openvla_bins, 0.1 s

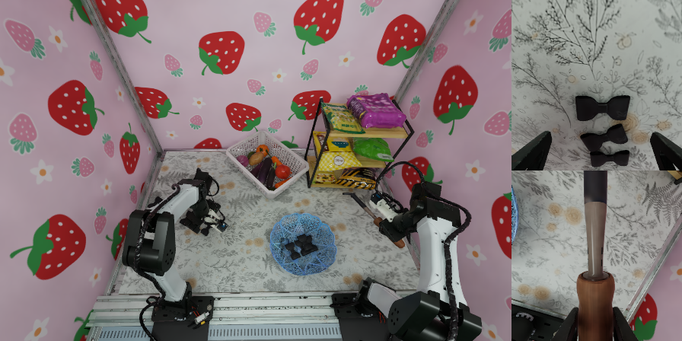R 437 195 751, 1 37 93, 88 -45 17, 30. L -200 209 905, 1 63 78, -56 65 -52, 91. Camera 885, 0 -63 -77

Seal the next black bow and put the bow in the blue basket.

128 128 128 128 128 128 32 128 128 128 129 129 129 254
